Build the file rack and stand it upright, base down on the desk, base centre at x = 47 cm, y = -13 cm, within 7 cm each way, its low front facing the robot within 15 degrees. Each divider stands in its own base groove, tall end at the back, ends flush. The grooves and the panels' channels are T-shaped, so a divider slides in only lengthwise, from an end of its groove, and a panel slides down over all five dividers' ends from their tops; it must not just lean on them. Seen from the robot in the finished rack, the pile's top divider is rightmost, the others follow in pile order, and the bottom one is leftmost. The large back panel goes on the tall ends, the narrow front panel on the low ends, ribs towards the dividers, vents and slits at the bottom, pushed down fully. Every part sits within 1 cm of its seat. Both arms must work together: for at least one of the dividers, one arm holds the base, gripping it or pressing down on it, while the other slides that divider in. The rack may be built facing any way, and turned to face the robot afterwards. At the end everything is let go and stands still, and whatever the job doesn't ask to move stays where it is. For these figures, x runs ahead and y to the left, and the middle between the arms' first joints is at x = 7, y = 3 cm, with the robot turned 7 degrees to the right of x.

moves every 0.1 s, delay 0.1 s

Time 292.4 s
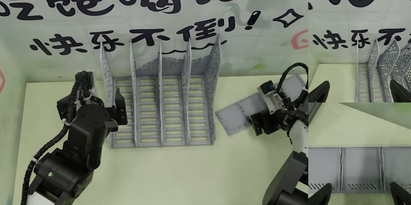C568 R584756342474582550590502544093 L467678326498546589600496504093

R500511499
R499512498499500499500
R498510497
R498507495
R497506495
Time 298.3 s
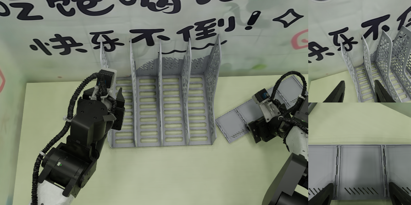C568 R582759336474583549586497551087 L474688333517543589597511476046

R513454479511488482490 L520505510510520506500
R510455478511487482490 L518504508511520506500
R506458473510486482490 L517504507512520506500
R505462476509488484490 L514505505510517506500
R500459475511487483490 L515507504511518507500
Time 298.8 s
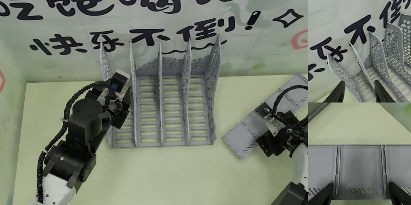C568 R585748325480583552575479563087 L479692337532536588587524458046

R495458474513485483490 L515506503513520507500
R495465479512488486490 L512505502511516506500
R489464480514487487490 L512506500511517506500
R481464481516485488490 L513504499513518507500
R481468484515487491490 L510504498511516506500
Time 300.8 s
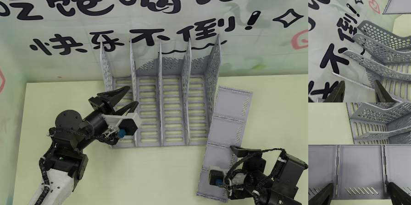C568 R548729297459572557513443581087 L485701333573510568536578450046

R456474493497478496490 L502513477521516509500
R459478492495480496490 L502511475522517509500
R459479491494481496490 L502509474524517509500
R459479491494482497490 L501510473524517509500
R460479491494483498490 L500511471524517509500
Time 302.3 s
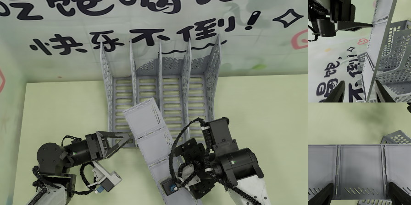C568 R514723290447585507458466584087 L483711308595496530498598522046

R498491498503500503490 L498511482507508503500
R499495499 L498511484505507503500
R499498501 L497513484504506503500
L497512484504505503500
L497513484503505503500
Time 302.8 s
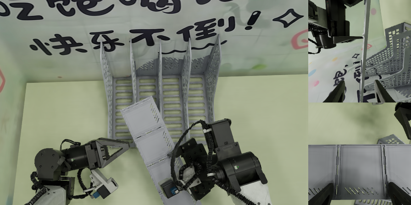C568 R513720289445583510458462583087 L483712303597496522496593536045

L497513485503505503500
L497511487501505502500
L498509490499504501500
L498509492497503501500
L498509494495502501500
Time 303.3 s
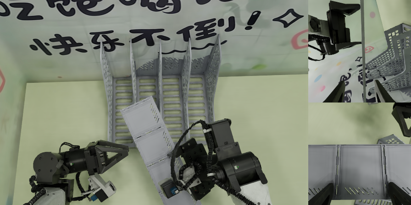C568 R513720289445583510458462583087 L483713300598496519495590544045

L498510494494502501500
L498509495494501501500
L499508496494501501500
L500506498495501500500
L500503498497501500500
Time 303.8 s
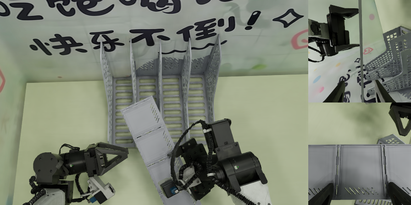C568 R513720289445583510459463583087 L482714299598497518495591542045

hold
hold
hold
hold
L508499502499500500480
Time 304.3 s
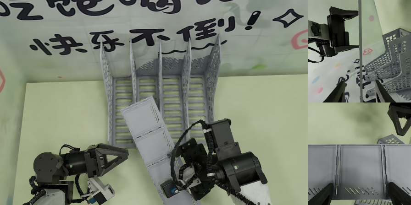C568 R513720289445583510459463583087 L482715299599497517495591541045

L515499503499500500480
L517498504500499500488
L519496506
L516493509504497500500
L515492510505497500500
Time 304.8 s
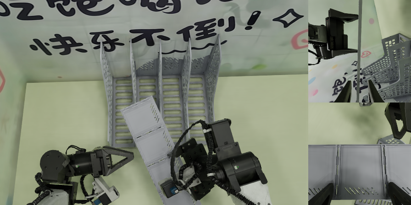C568 R513720289445583510459463583087 L486717298599498515496593536025

L512490510505497500500
L511490510506497500500
L512490509506497500500
L513489508506498500500
L513489508506498499500
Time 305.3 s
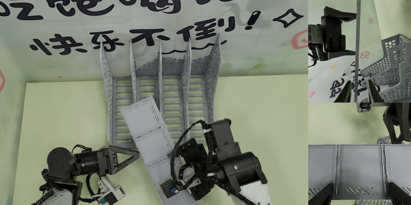C568 R513720289445583510459463583087 L490717299599499516495594535025

L510489508506498499500
L507489508506498499500
L505489508507498499500
L505490507506498499500
L505490507506498500500
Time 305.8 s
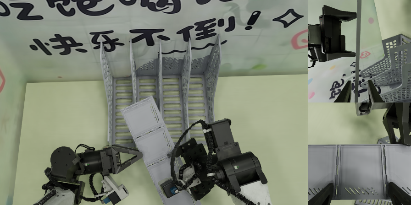C568 R513720289445583510459463583087 L491717299599499516495593535025

L505490506506498500500
L504492505506499500500
L502494503504499500500
L501496501
L500497500
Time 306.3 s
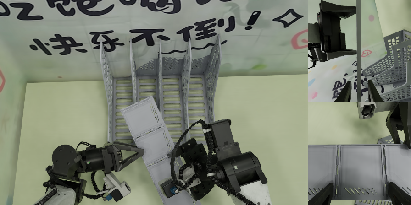C568 R513720289445583510459463583087 L493715301598498518494592539025

L500498499
L500498499
hold
hold
hold
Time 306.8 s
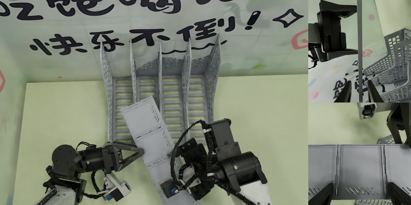C568 R513720289445583510459463583087 L493715301598498518494591540025

L500500500500500500475
L500500500500500500475
L500500500500500500490
L500500499500501500495
L500500499500501499495
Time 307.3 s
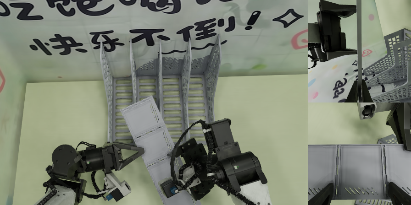C568 R513720289445583510459463583087 L493715301598498518494592540006

L500500499500501500495
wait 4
R500500500500500500514
R500501500500500500508
R500500500500500500507
hold
hold
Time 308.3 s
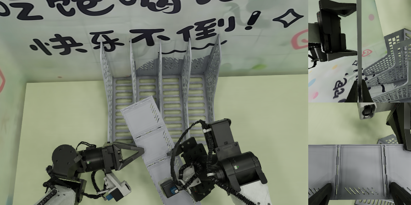C568 R513720289445583510459463583093 L493715301598498518494592540006

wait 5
R505493498
R510485497
R515480498500501500500
R519479497498502501500
R521485498496506503500
R522490499493508504500 L500501501499498500495
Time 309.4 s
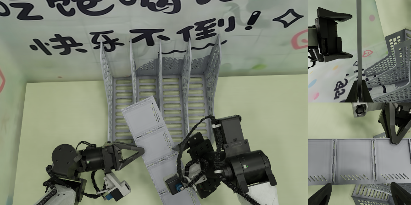C568 R517713292445582514462460583093 L493714301599498517495591540006

R522494503492513506500 L499500501496496501495
R523496507492516508500 L499500500493494502495
R523497509492518510500 L499499499487491504495
R522496511491520511500 L498499499483488506495
R521496513491521511500 L498503500478485508495
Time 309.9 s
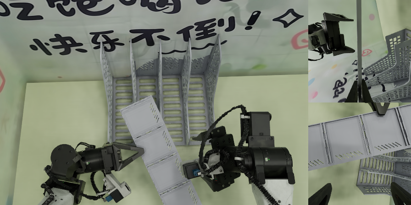C568 R528711297444580521482463591093 L493712300598500520492593537006

R521495514491522511500 L497508502474483510495
R522495514492523512500 L497510504472482511495
R523495515492524512500 L496510505472482512495
R524498512493524512500 L495511504472481512495
R524501509494524512500 L494511502471481511495
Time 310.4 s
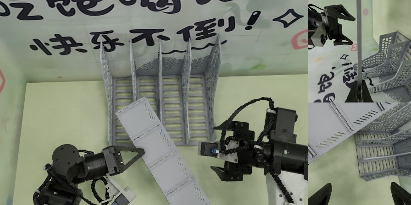C568 R537711302444577530512472595093 L493709299593515534480597512006

R526508500495524511500 L493511500470481511495
R527515493495524511500 L493509499471481510495
R527522483494524511500 L492506498471481510495
R527521480496523511500 L491505496472481510495
R526522479497523511500 L491503496473481510495
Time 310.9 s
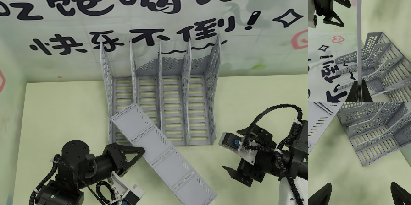C568 R550716301447575540545484588093 L492710300582537543469593479006

R526523479497522510500 L490503495473481510495
R525523479497522510500 L490504494473481510495
R525523479497521510500 L490506495473480510495
R525523479498521509500 L490509495472480510495
R524524478498520509500 L490509494472481510495
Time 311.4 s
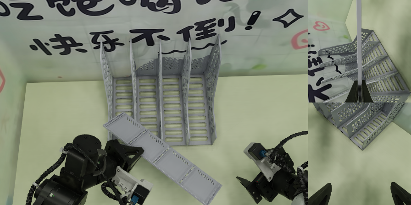C568 R563725293455573551572496569093 L491707298569557545467580449006

R514517485500513506500 L490507493473481511495
R504510492501505504500 L490506492473481511495
R497505498502500503500 L490505491473481511495
R495504499502499503500 L489506490473481511495
R495504499502499503500 L489507492474481511495
